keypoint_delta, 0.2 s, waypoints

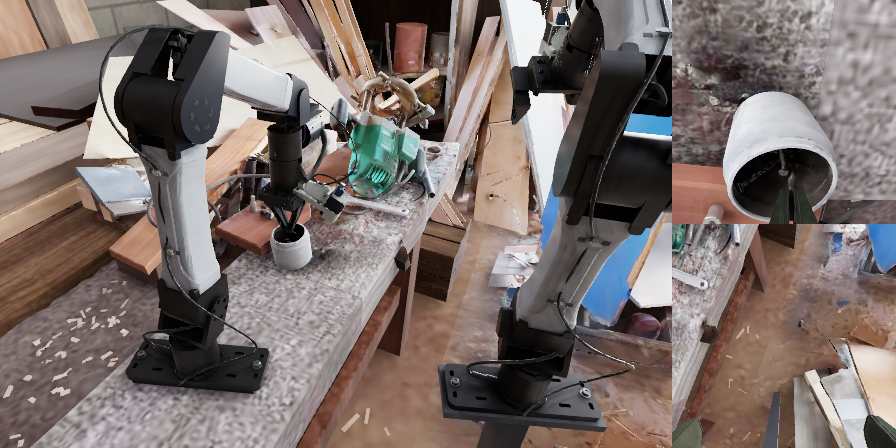R 323 229 643, 5 88 47, 100 -1 -9, 92. L -89 457 682, -2 100 -4, -36 -4 -93, 5. Camera 545, 0 55 83, 100 0 0

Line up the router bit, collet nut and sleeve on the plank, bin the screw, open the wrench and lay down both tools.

R500500500500499500500499500 L499502503504501510500499502
